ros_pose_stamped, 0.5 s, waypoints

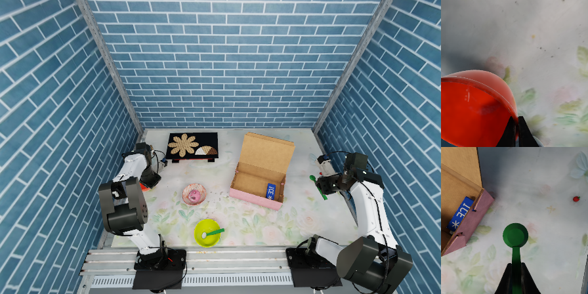R 248 -357 181, 46 12 -88, 25 -97 -1, 11. L 300 395 89, 6 13 -99, -54 -83 -14, 5. Camera -135 77 889, 64 -2 -77, -1 -100 1
right_pose: {position: {x: 0.2483, y: -0.3568, z: 0.1812}, orientation: {x: -0.962, y: -0.123, z: -0.241, w: 0.034}}
right_gripper: {position: 0.0107}
left_pose: {position: {x: 0.2999, y: 0.3950, z: 0.0895}, orientation: {x: -0.957, y: 0.281, z: -0.011, w: 0.070}}
left_gripper: {position: 0.0048}

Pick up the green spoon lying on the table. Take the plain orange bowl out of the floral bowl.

right_gripper: {position: 0.0000}
left_pose: {position: {x: 0.2989, y: 0.3978, z: 0.0603}, orientation: {x: -0.959, y: 0.278, z: -0.005, w: 0.058}}
left_gripper: {position: 0.0000}
